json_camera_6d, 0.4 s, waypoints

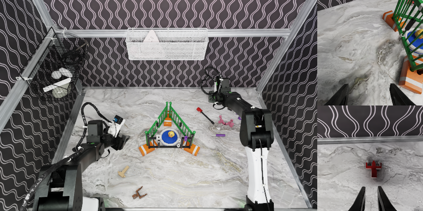R 330 -54 1116, 5 -9 99, 100 4 -5, 19. L -173 141 919, 47 -11 88, 82 41 -39, 63. Camera 891, -1 -63 -78
{"right": {"position": [0.330, -0.054, 1.116], "rotation": [0.031, -0.995, -0.092, 0.998, 0.035, -0.045], "gripper": 0.019}, "left": {"position": [-0.173, 0.141, 0.919], "rotation": [0.315, -0.905, -0.285, 0.824, 0.409, -0.391], "gripper": 0.063}}

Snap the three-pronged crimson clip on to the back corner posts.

{"right": {"position": [0.332, -0.053, 1.120], "rotation": [0.037, -0.995, -0.094, 0.998, 0.042, -0.051], "gripper": 0.020}, "left": {"position": [-0.173, 0.142, 0.919], "rotation": [0.315, -0.906, -0.284, 0.824, 0.409, -0.391], "gripper": 0.064}}
